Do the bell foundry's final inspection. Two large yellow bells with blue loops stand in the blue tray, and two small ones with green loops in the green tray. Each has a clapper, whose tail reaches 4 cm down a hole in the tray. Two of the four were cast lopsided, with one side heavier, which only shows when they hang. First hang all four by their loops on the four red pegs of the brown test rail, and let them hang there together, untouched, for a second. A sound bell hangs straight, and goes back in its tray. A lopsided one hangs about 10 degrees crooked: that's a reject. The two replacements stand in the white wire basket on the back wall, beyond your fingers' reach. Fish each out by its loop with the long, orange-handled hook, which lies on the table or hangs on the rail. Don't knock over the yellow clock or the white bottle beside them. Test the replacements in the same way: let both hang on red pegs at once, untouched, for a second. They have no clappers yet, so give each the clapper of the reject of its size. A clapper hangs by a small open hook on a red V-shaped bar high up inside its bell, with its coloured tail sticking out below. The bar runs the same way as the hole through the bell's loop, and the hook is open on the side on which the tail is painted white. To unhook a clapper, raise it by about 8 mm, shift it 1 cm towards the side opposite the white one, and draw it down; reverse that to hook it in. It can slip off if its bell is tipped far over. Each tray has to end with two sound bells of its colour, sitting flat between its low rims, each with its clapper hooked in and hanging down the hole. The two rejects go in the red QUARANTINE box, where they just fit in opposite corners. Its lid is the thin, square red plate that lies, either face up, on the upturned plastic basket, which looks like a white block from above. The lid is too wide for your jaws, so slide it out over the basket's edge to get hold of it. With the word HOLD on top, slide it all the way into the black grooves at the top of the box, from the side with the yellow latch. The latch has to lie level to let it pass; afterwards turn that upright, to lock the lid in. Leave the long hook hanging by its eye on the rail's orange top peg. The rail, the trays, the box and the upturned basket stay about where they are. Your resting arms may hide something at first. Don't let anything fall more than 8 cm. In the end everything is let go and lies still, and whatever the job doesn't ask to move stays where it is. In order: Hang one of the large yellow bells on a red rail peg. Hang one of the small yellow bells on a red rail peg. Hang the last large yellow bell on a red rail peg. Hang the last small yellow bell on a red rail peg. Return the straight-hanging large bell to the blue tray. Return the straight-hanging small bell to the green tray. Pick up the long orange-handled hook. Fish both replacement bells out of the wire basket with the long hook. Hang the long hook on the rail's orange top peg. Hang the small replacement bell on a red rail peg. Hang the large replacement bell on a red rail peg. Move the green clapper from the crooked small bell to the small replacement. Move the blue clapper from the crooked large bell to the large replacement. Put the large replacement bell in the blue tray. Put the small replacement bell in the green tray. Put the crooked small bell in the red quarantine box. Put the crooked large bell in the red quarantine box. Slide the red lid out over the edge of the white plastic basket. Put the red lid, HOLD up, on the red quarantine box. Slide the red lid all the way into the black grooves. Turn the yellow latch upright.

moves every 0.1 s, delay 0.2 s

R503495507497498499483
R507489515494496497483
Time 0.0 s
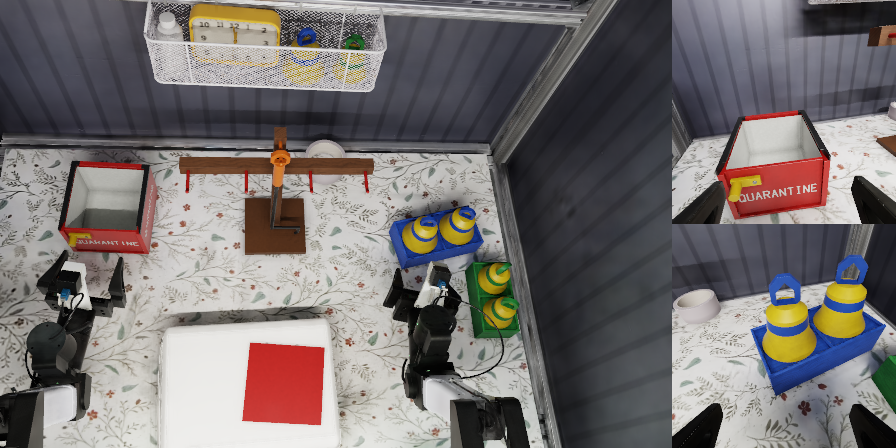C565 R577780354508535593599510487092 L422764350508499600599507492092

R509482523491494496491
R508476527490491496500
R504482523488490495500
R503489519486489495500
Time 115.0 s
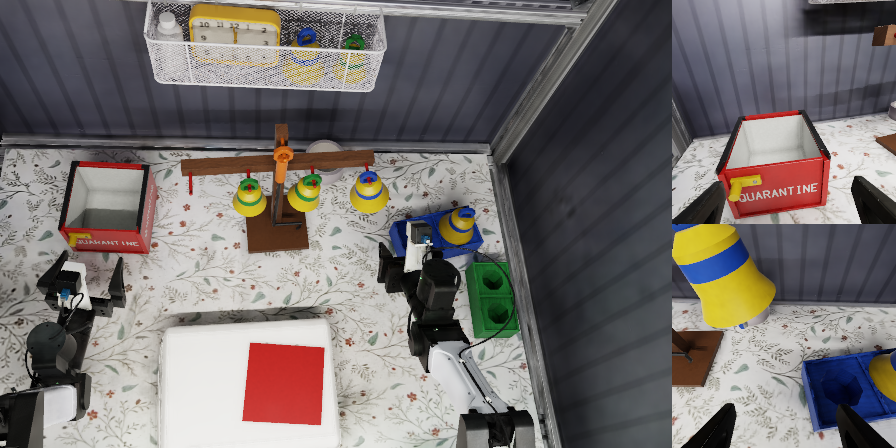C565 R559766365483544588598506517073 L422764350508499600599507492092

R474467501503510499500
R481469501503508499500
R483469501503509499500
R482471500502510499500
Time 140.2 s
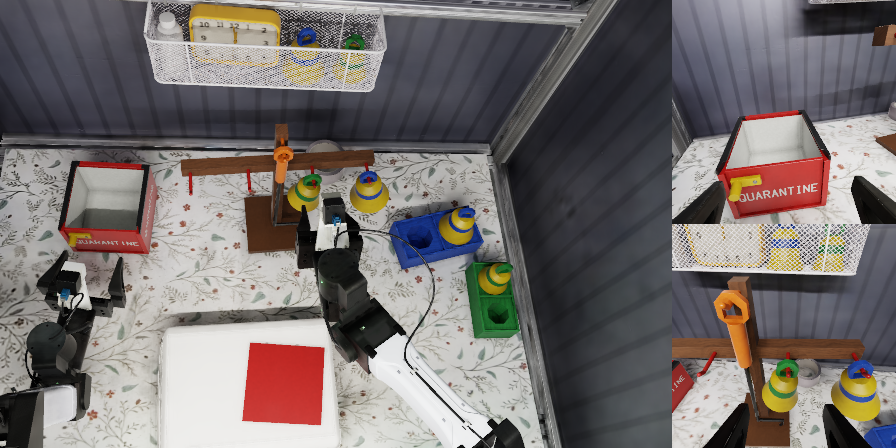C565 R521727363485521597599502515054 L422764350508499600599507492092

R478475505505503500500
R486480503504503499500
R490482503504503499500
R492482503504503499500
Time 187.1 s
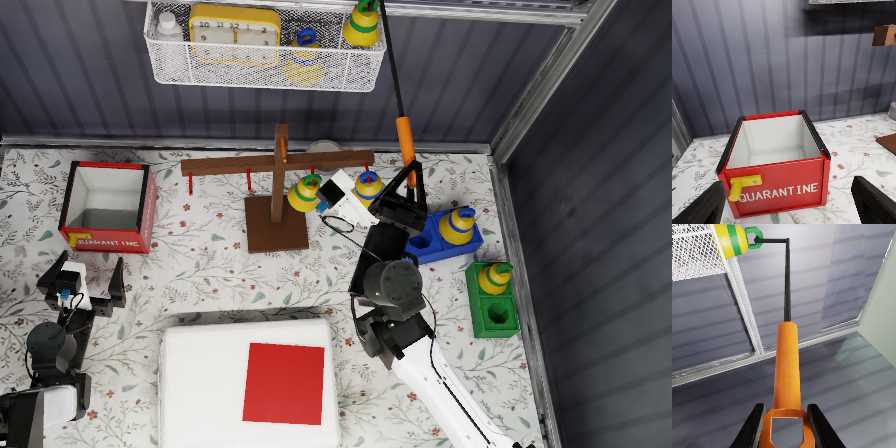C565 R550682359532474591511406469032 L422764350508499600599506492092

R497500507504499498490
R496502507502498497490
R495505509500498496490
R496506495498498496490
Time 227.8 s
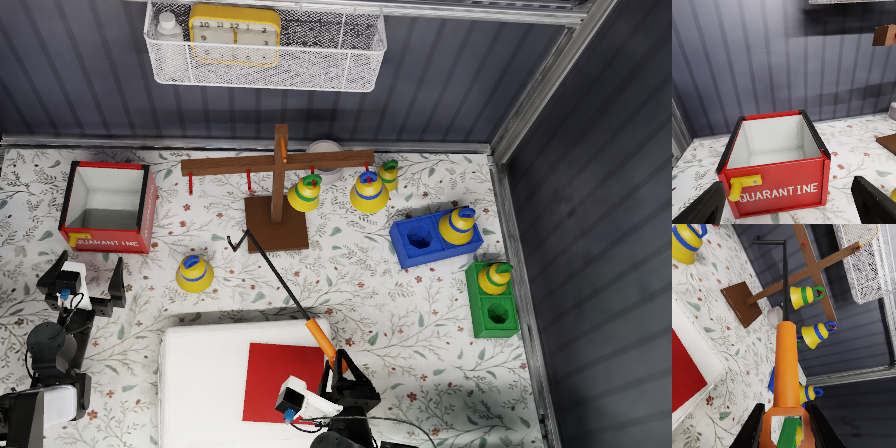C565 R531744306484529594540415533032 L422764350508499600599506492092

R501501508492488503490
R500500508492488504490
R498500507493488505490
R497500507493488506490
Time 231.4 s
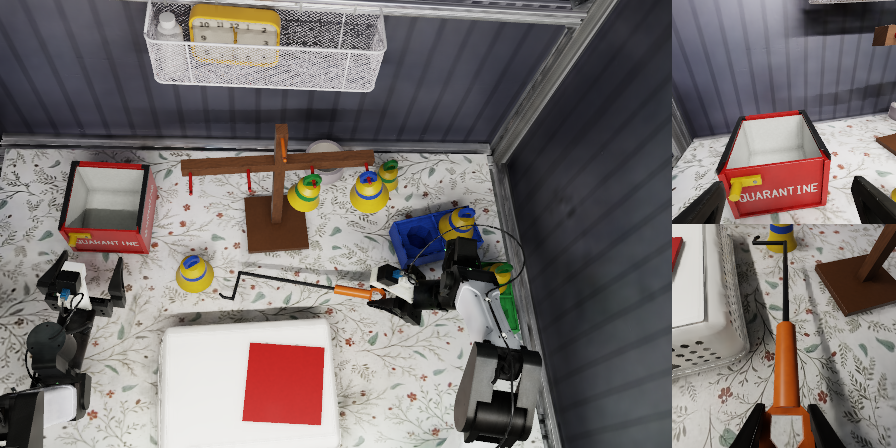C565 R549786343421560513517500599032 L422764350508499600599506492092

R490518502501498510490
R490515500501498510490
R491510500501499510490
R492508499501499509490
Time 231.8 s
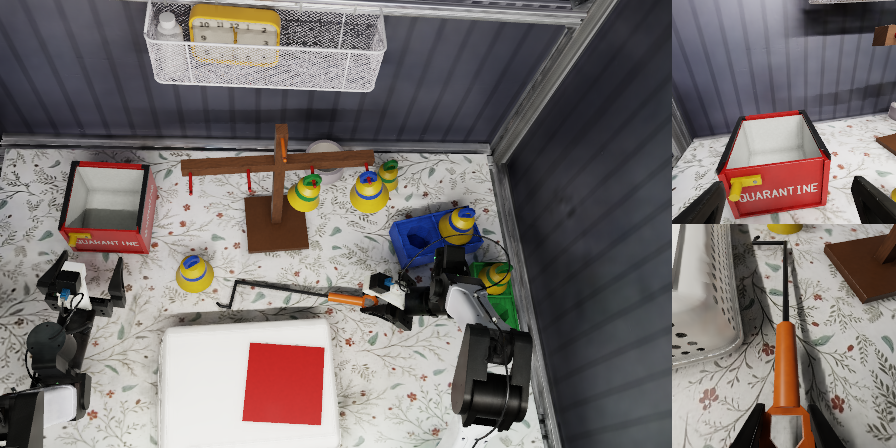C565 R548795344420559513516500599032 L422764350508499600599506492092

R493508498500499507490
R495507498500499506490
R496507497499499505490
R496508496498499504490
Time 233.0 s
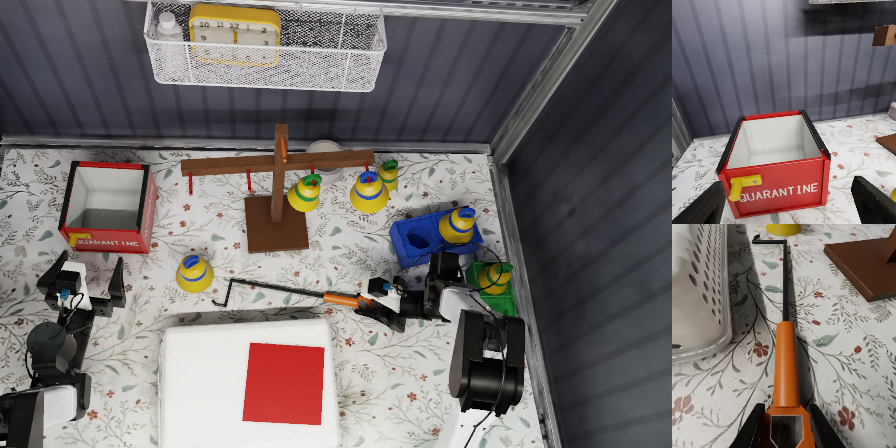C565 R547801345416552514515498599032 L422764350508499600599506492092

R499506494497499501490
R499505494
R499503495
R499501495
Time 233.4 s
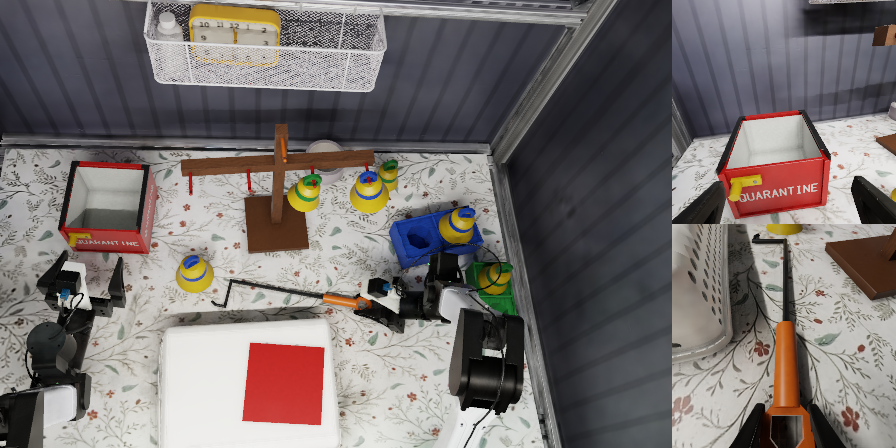C565 R546802345416552513515500599032 L422764350508499600599506492092

R500501496
R500501496
R500501496
R500501497
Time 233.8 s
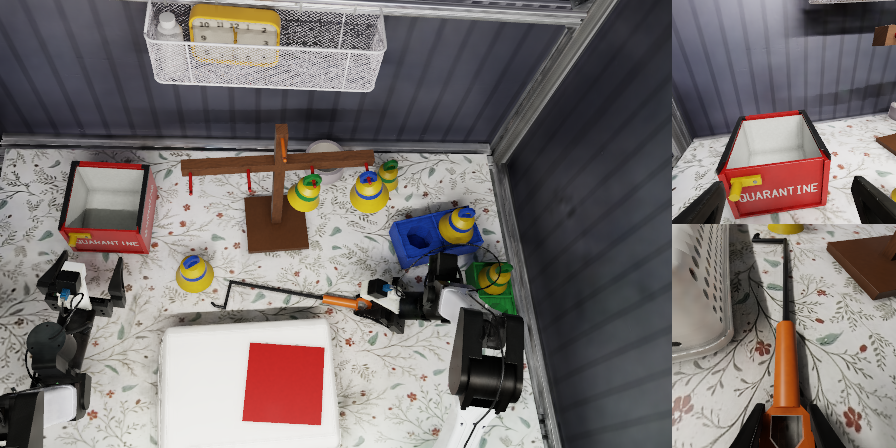C565 R546802344416552513515499599032 L422764350508499600599506492092

R500501498
R500501498
hold
hold
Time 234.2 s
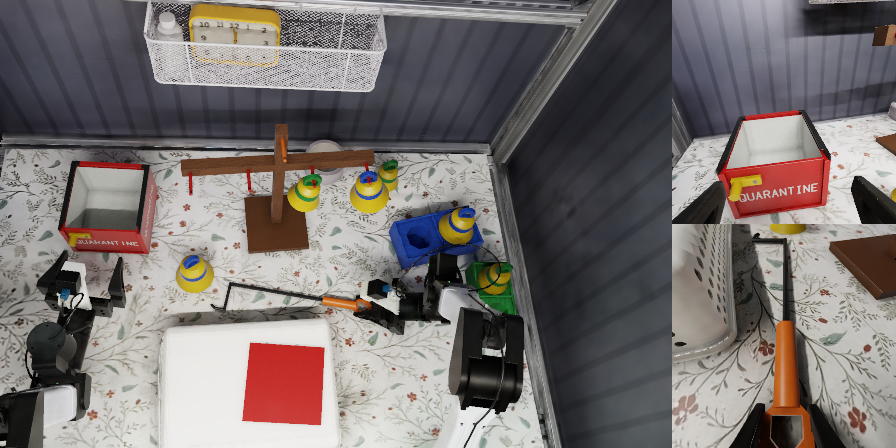C565 R546802344415552512514500599032 L422764350508499600599506492092

R500501499499501500523
R500501499499501500523
R500501500499501500521
hold
hold
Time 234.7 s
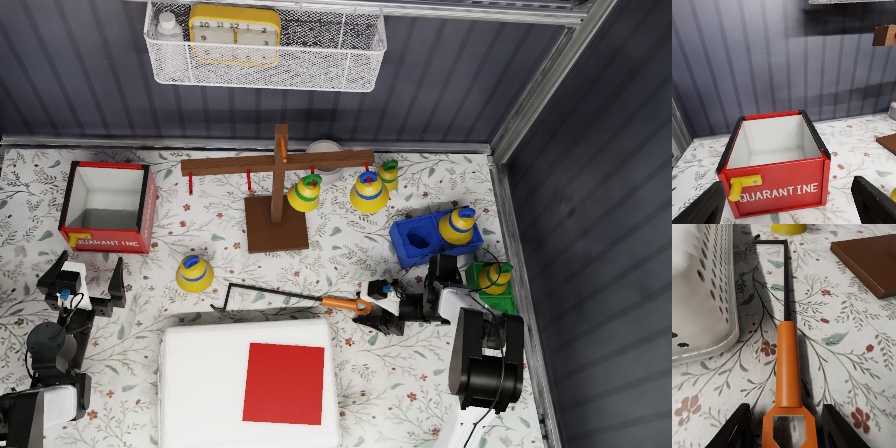C565 R546802343415551512515501599053 L422764350508499600599506492092

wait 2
R510491500
R518482499
R526470496
R532459497
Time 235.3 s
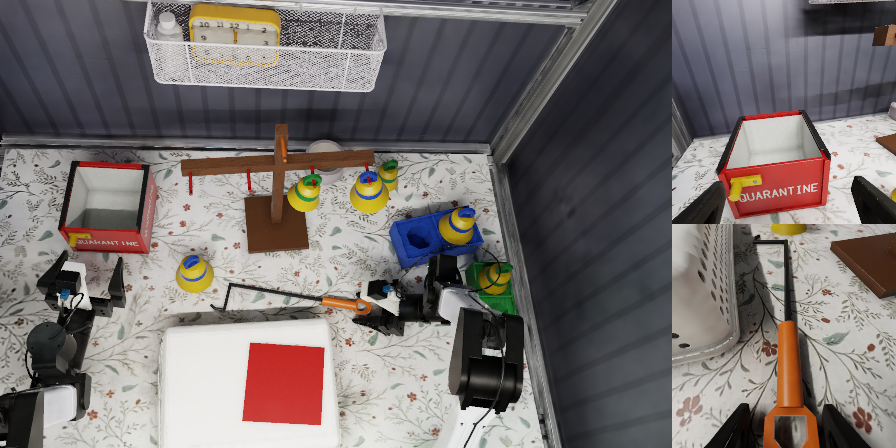C565 R547802342415552511514502599053 L422764350508499600599506492092

R526454500501505502500
R517454501499510503500
R505463502496515504500
R498473503492518505500
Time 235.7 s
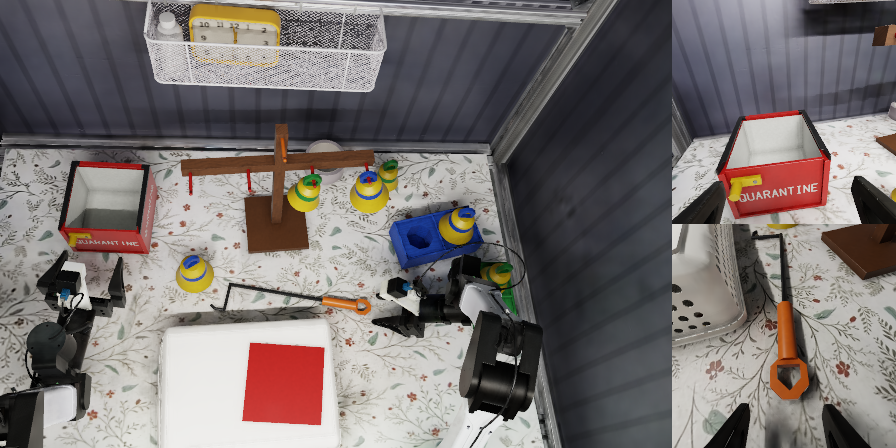C565 R557795341418555514521507598053 L422764350508499600599506492092

R496480507491521506500
R497482513491523506500
R497481516493524505500
R499479519494524505500
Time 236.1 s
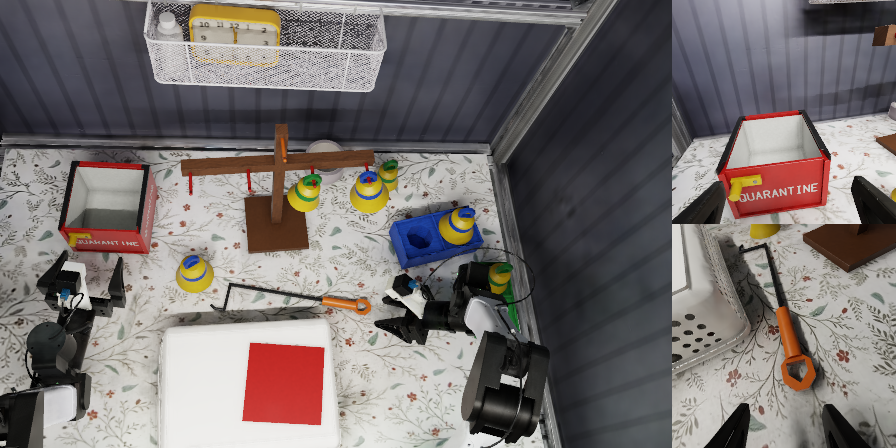C565 R557793338420557520538522590053 L422764350508499600599506492092

R499478520494525505500
R500478520494525505500
R499478519494524505500
R499478519495524505500
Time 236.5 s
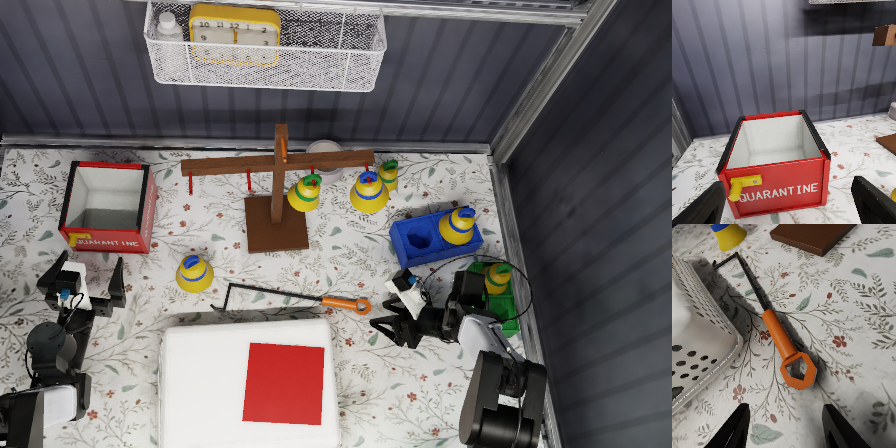C565 R556793338426560530558535573053 L422764350508499600599506492092

R500478519495524504500
R500478518495524504500
R500477519495524504500
R500478518495524504500
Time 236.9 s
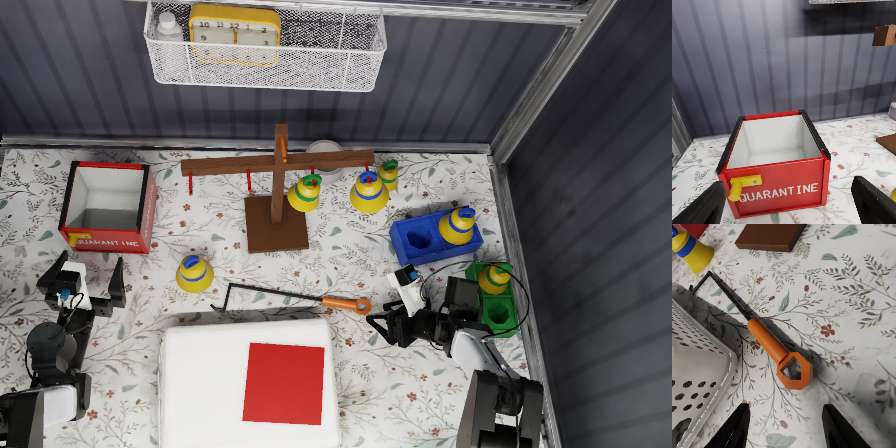C565 R555793338433565537573545552053 L422764350508499600599506492092

R499478517495524505500
R499479516495525505500
R500478516495525504500
R500478517495525504500
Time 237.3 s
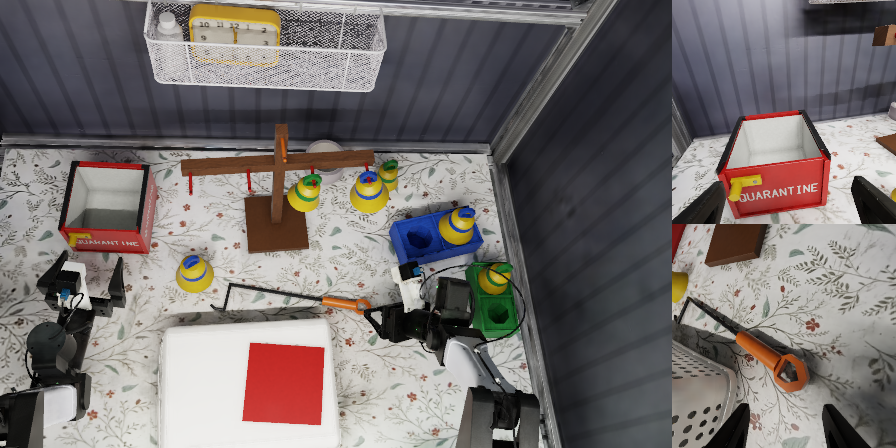C565 R555793338443570542582551526053 L422764350508499600599506492092

R500477517495524504500
R500478516495524504500
R499476516495524504500
R499473518496525504500
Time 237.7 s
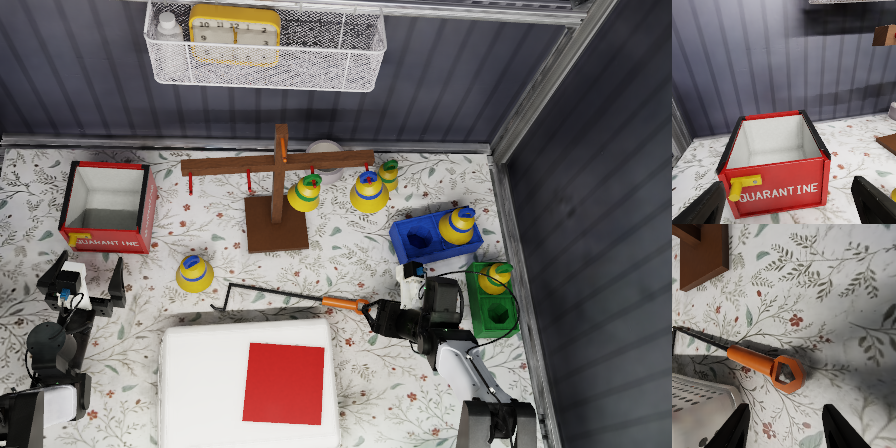C565 R555794338453577544585553499053 L422764350508499600599506492092

R499471520496525505500
R499472519496525505500
R499473518496525505500
R498475517495525505500
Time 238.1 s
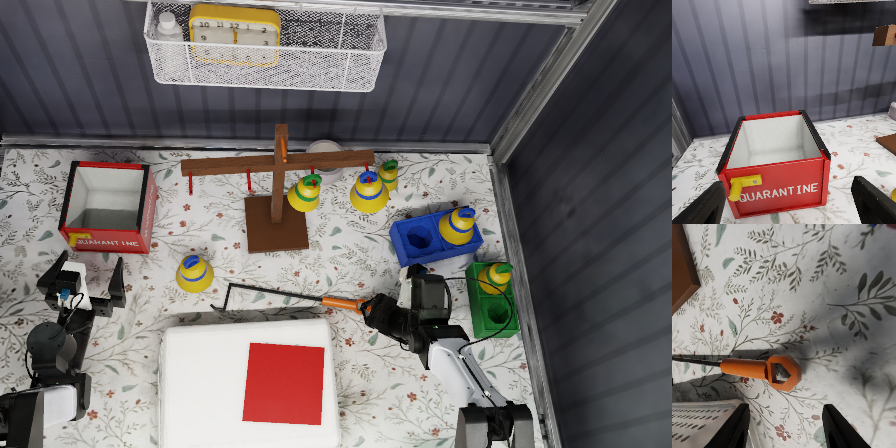C565 R554793338463583543581551472053 L422764350508499600599506492092

R498476516494525505500
R498478515494525505500
R497482514493525504500
R497484512492525504500
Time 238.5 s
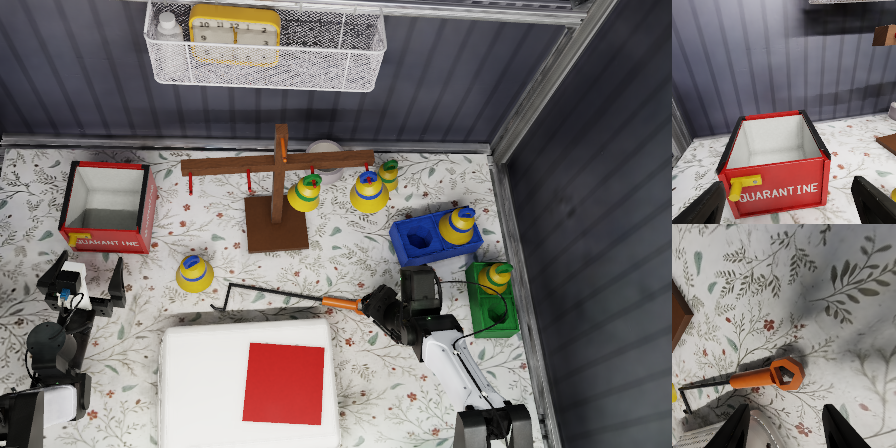C565 R553790339472587541571547448053 L422764350508499600599506492092

R497484512492525504500
R498483512492525505500
R497483511492525505500
R497484510491525505500
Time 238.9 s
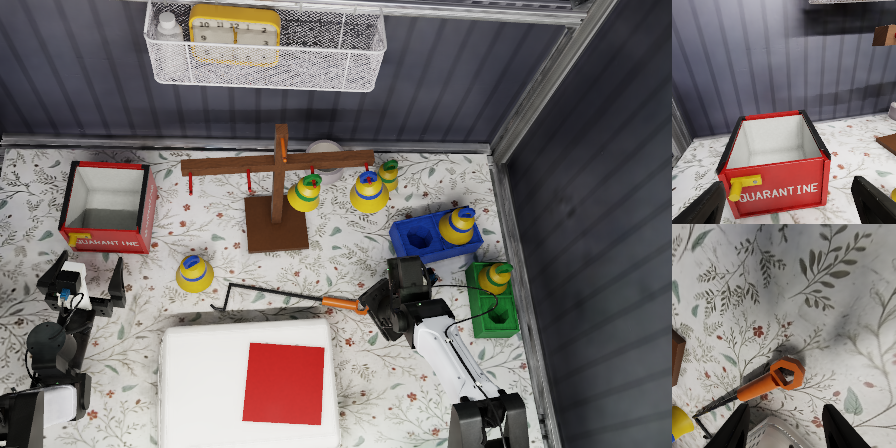C565 R553790339481592534556539426053 L422764350508499600599506492092

R496485509491524505500
R496485508491524504500
R495486507491524504500
R495486507490524504500
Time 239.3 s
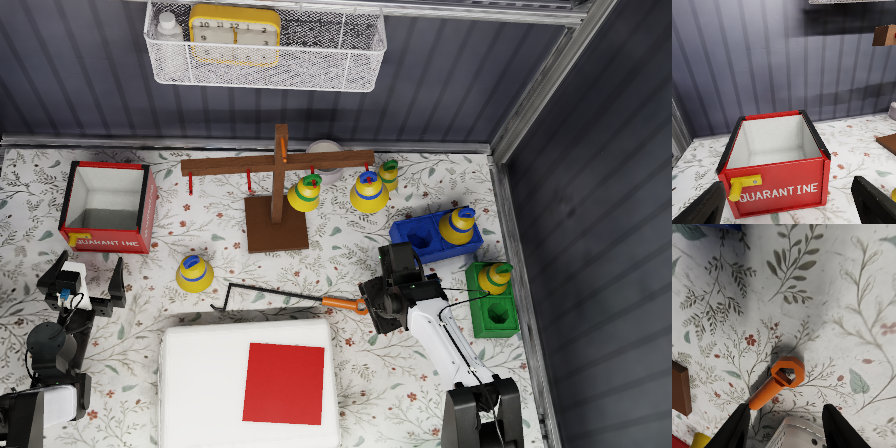C565 R552789340486596525535528411053 L422764350508499600599506492092

R495486507490525504500
R496487506490525504500
R496487505490525504500
R497487503489525505500
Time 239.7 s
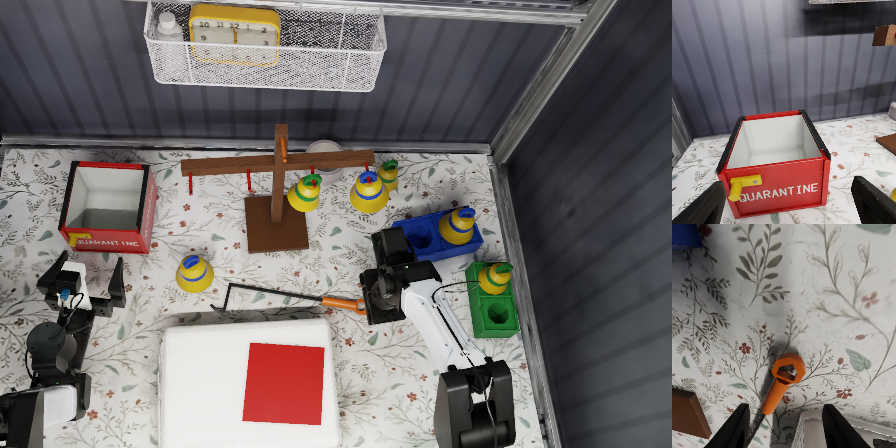C565 R551788341489598515513516402053 L422764350508499600599506492092

R496488504491522505500
R496488503492520505500
R495489502495514505500
R495489503498508504500
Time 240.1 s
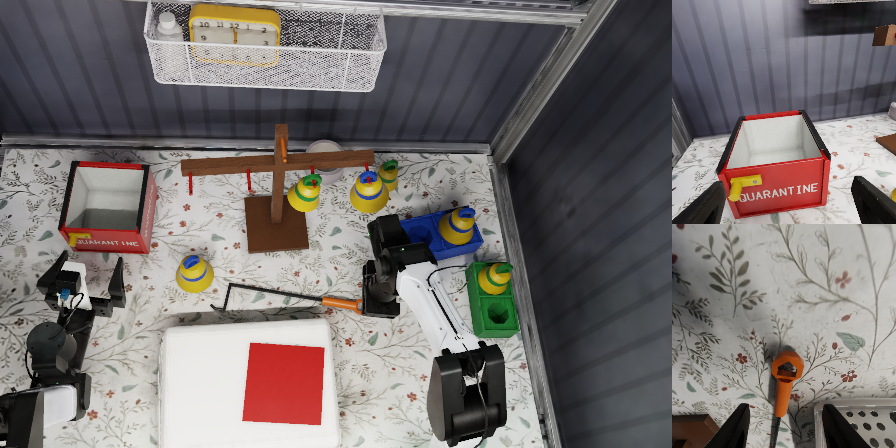C565 R551788341491599505491504401053 L422764350508499600599506492092

R495489504501504504500
R495488507502502504500
R496488508503502504500
R496488509503501504500
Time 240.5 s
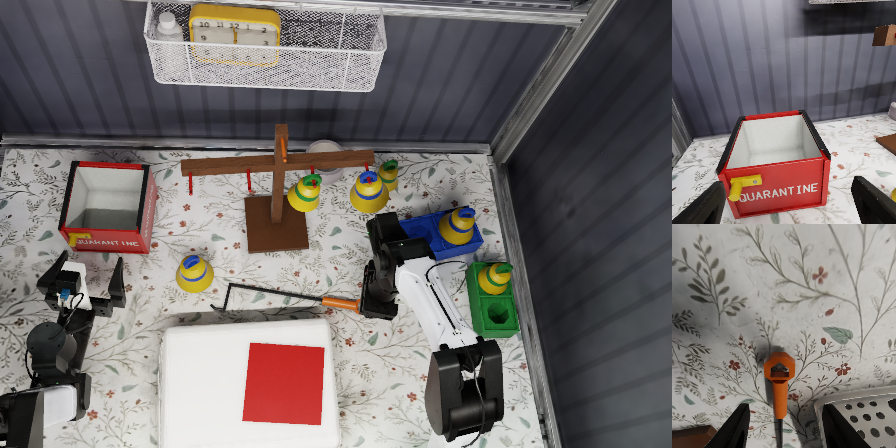C565 R551788340492600501485500401053 L422764350508499600599506492092

R496491507503501504500
R497494504502500503500
R499497502
R499497502
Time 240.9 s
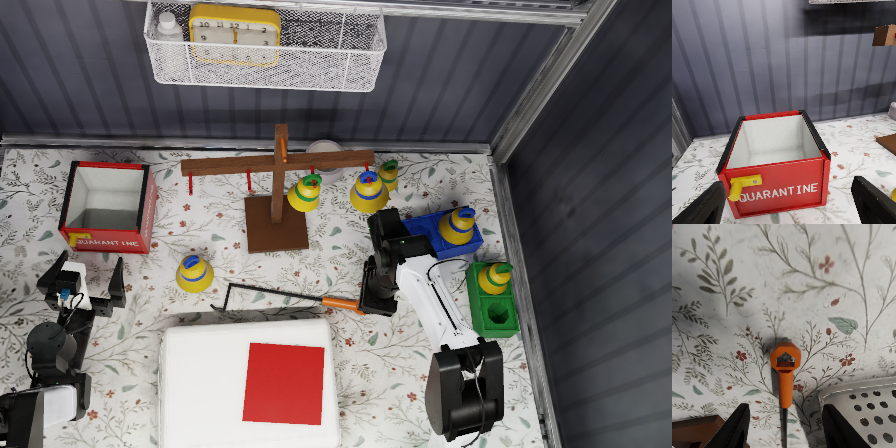C565 R549786341489599503484501401053 L422764350508499600599506492092

R500497502
R500497502
R500498501
hold
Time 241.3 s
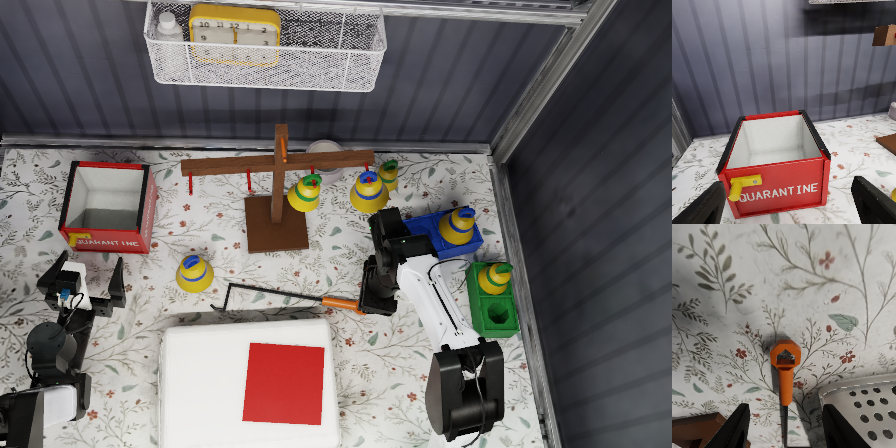C565 R549785342488599503483501401053 L422764350508499600599506492092

hold
hold
hold
hold
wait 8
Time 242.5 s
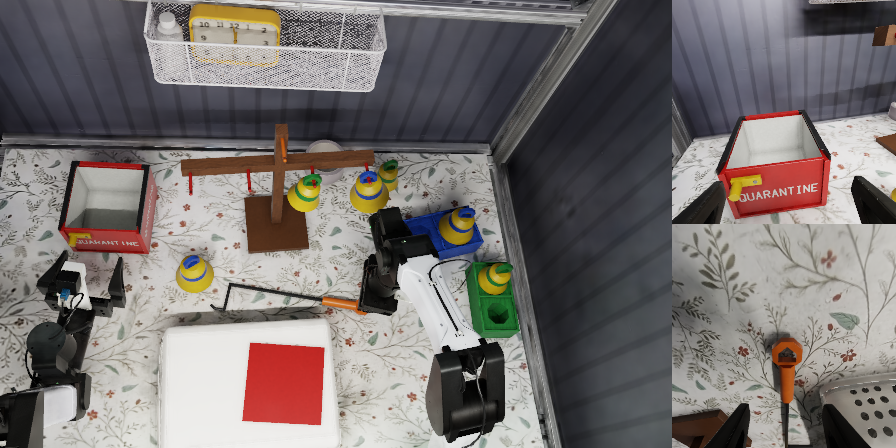C565 R549785342487599504484502401053 L422764350508499600599506492092

R498515499
R497527498
R497527497
R497528499
R496527502500499499500
R496530500
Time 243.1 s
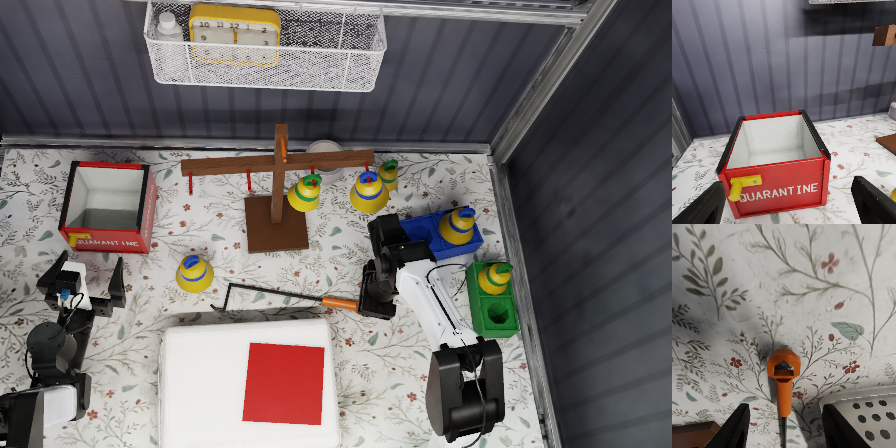C565 R549790341487599505484503401053 L422764350508499600599506492092

R496531498
R497529498497500499500
R498526498497500499500
R498524498497500499500
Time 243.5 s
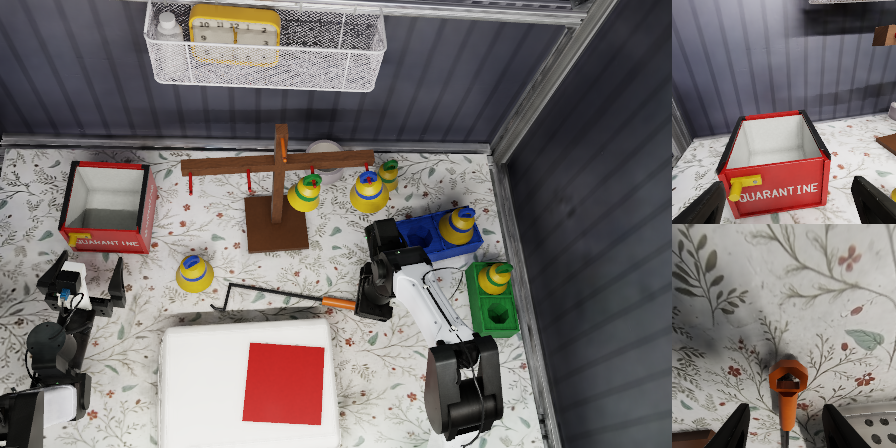C565 R548795342487599506484504401053 L422764350508499600599506492092

R498523496497500499500
R498524495496500499500
R498524495496500499500
R498522495496500499500
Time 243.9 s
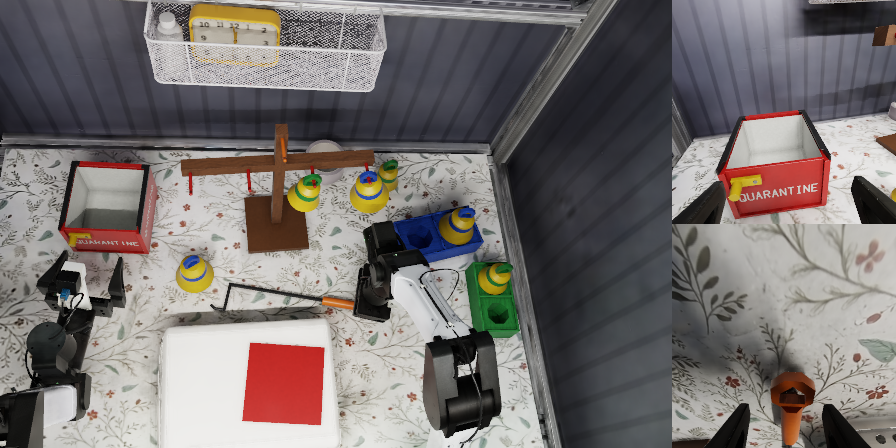C565 R548798342487599508484505401053 L422764350508499600599506492092

R498518494496500499500
R498516494496500499500
R498515493496500499500
R498515493495500499500
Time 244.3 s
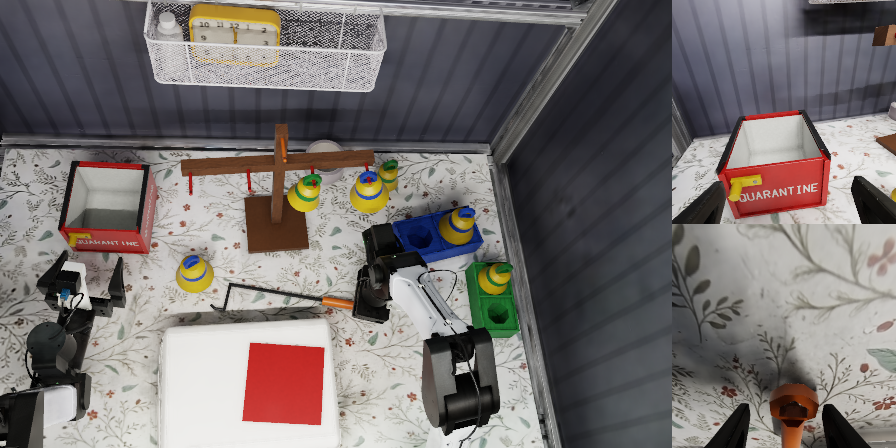C565 R548800343487599508484506401053 L422764350508499600599506492092

R498515492495500499500
R499512493496500499500
R500507495
R500503498
